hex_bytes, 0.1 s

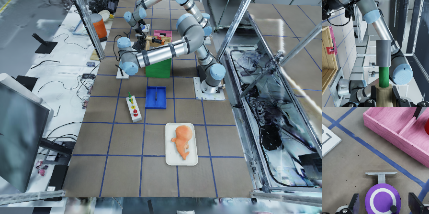R -157 976 1432, 40 85 33, 64 0 -77, 70. L -99 658 942, 35 2 94, 0 -100 2, 24. Camera 1014, 3 87 48, 100 -3 0

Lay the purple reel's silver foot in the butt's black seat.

7F880080C8008008002BA800800800800800800FFF
